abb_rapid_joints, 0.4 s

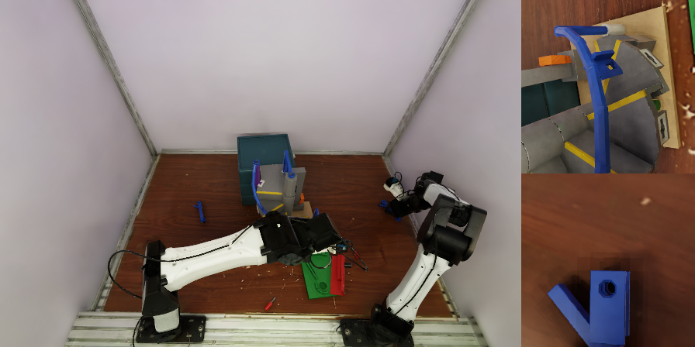R joints -31 122 88 -40 -18 -50, 428 -488 22, 37 14 -92, 38 -92 1, 36. L joints -74 102 105 -64 -30 33, 202 -73 247, 58 -25 -77, -79 6 -61, 31. Camera -110 35 874, 64 1 -77, 2 -100 0
T_ROB_R: MoveAbsJ [-31.0,122.0,87.6,-40.5,-18.5,-50.4], vmax, fine, tool0;
T_ROB_R: g_MoveTo 35.7;
T_ROB_L: MoveAbsJ [-74.3,102.0,105.4,-63.9,-29.6,33.3], vmax, fine, tool0;
T_ROB_L: g_MoveTo 30.5;

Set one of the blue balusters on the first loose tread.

T_ROB_R: g_MoveTo 0.0;
T_ROB_L: g_MoveTo 31.6;
